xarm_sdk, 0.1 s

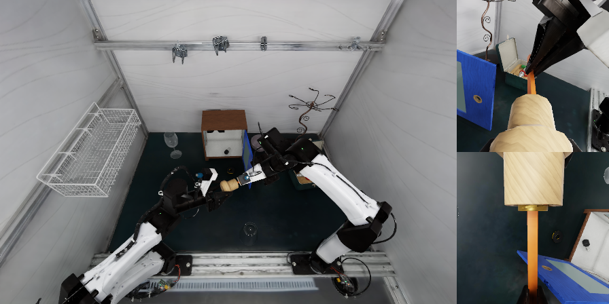R 252 -38 286, 23 43 -87, 81 42 42, 6. L 202 66 276, 40 -90 -13, -88 -42 21, 54. Camera -130 65 883, 64 -1 -77, -1 -100 1
right.set_servo_cartesian([251.9, -37.8, 285.7, 154.3, -14.4, 124.3])
right.set_gripper_position(54)
left.set_servo_cartesian([202.0, 65.7, 275.9, 122.0, -75.7, -7.1])
left.set_gripper_position(483)

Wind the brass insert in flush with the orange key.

right.set_servo_cartesian([252.5, -36.3, 285.9, 154.2, -14.8, 124.8])
right.set_gripper_position(0)
left.set_servo_cartesian([193.2, 64.0, 277.9, 96.6, -45.0, 14.7])
left.set_gripper_position(114)
